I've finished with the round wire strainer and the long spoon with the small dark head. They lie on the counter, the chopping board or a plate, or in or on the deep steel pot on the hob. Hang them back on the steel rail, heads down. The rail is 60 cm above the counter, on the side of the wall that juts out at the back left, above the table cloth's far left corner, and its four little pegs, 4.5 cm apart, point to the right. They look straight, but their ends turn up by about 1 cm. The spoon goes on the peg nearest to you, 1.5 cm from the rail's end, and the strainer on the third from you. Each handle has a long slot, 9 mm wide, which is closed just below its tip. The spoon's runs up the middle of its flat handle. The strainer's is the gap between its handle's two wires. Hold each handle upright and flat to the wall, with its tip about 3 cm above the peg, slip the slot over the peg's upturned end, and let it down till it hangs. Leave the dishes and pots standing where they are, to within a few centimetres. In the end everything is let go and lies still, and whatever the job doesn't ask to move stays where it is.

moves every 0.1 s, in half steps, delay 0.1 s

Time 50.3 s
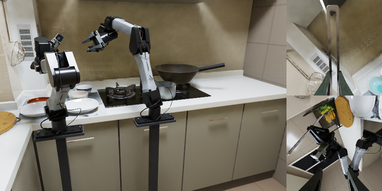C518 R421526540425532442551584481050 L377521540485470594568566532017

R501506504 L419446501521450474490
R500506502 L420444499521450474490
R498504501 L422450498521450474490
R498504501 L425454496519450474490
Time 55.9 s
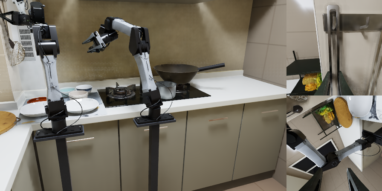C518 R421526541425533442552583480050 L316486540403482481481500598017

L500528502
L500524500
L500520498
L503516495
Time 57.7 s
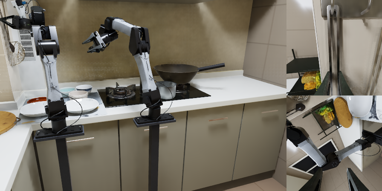C518 R421526541425533442552583480050 L316491540403482481481500598017

L503498497
hold
hold
hold
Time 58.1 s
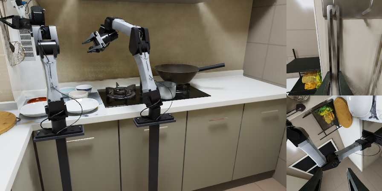C518 R421526541425533442552583480050 L316491540403483480480500598017

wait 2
L500498500500500502526
L500500502500500500526
L500500502498500500519
L497504505
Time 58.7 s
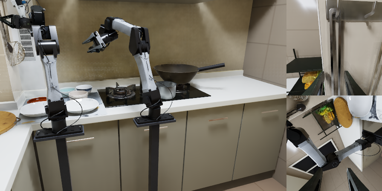C518 R421526541425533442552583480050 L317490539404482480480499598041

L497504505
L497504505
L516504510498506500500
L534504514498510500500
L558502514500516500500
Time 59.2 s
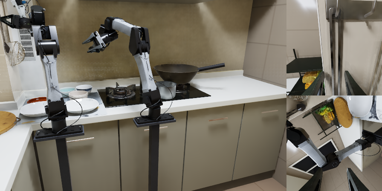C518 R421526541425533442552583480050 L317491539403482481481500598041

L573496513502518500500
L556494505502514500500
L548494499502508500500
L540500495500504500500
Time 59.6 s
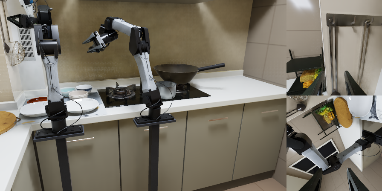C518 R421526541425533442552583480050 L327489541402482490490499599041

L542504498
L536504496496502499500
L528504494
L522504493
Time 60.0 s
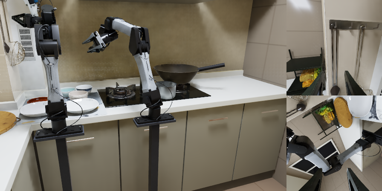C518 R421526541425533442552583480050 L333488541402481493493499600041

L520504494
L520504494
L520504494
L520504494
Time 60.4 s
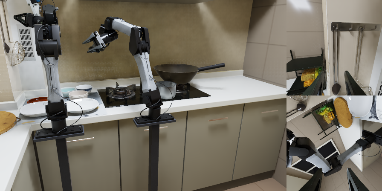C518 R421526541425533442552583480050 L336488540402480493493499600041

L514504495
L509506498
L504508499
L504508499
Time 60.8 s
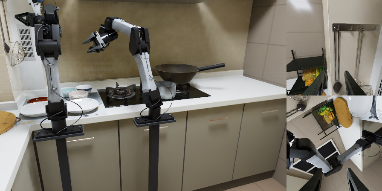C518 R421526541425533442552583480050 L338487539402481492492500600041

L504508499
L504506499
L504504499
hold
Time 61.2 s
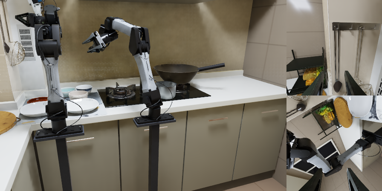C518 R421526541425533442552583480050 L338488539402481492492500600041

hold
hold
hold
hold
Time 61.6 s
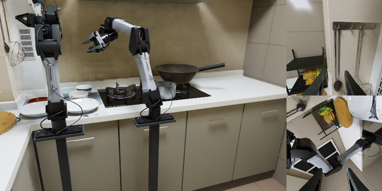C518 R421526541425533442552583480050 L339488539402481492492500600041

hold
hold
hold
hold
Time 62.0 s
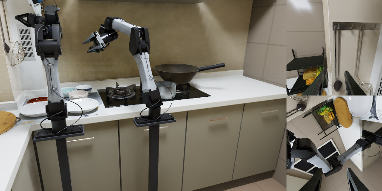C518 R421526541425533442552583480050 L339488539402481492492500600041

hold
hold
hold
hold
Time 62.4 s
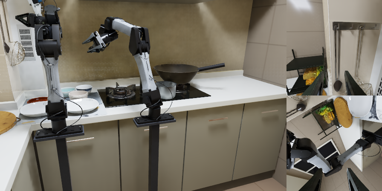C518 R421526541425533442552583480050 L339488539402481492492500600041

hold
hold
hold
hold
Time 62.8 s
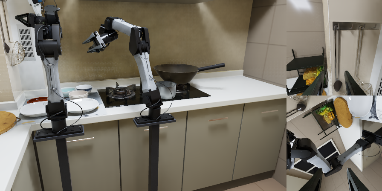C518 R421526541425533442552583480050 L339488539402481492492500600041

done
